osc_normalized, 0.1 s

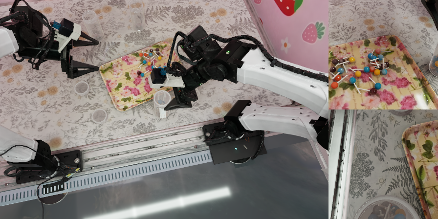R 116 -91 132, -4 71 -71, 100 3 -2, 77. L 275 97 171, -8 -93 -35, -100 8 1, 94. Camera -146 -33 710, 35 -8 -93, -20 -98 1

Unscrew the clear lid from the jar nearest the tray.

[-0.005, 0.004, -0.008, 0.000, 0.000, 0.000, -0.59, 0.000, 0.000, 0.000, 0.000, 0.000, 0.000, -0.99]
